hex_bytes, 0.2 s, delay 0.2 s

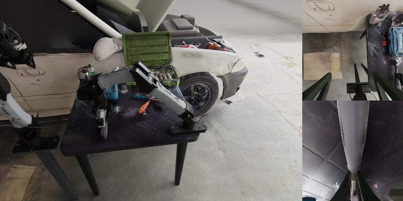R -262 699 677, 3 100 -2, -99 3 -12, 15. L -650 420 782, -5 90 43, 99 0 12, 92. Camera 730, 0 64 77, 100 0 0

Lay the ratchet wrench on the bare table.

8008038457FB7F37F9FFF800800800800800800000
